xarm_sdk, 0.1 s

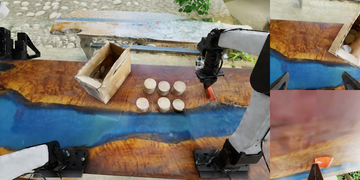R 318 -326 24, -34 -19 -92, 11 -98 16, 1. L 267 352 300, 45 -2 -89, 1 -100 3, 95. Camera 12 27 580, 46 0 -89, 0 -100 1
right.set_servo_cartesian([317.9, -325.9, 23.7, 170.1, 21.1, 3.1])
right.set_gripper_position(12)
left.set_servo_cartesian([267.3, 352.0, 300.4, 178.3, -26.8, 1.2])
left.set_gripper_position(850)

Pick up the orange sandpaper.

right.set_servo_cartesian([320.0, -325.9, 61.3, 170.1, 20.4, 3.1])
right.set_gripper_position(0)
left.set_servo_cartesian([267.4, 352.0, 300.5, 178.3, -26.9, 1.2])
